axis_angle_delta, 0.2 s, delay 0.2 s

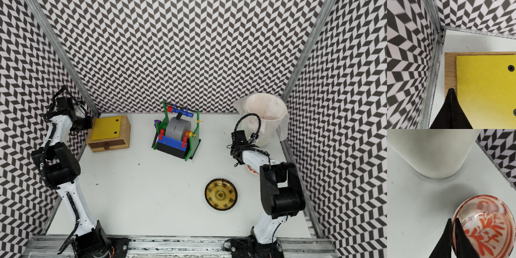R 390 -329 59, 41 -41 -81, -56 -82 13, 6. L 534 504 130, 52 8 -85, 15 -99 0, 0. Camera -103 -68 887, 63 2 -78, 1 -100 -1

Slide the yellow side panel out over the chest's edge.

right position: -0.4 -0.9 -0.7; rotation: -0.82 0.56 -0.14 3.9; gripper: 0.0
left position: 0.0 0.0 0.0; rotation: -0.41 0.91 0.02 0.1
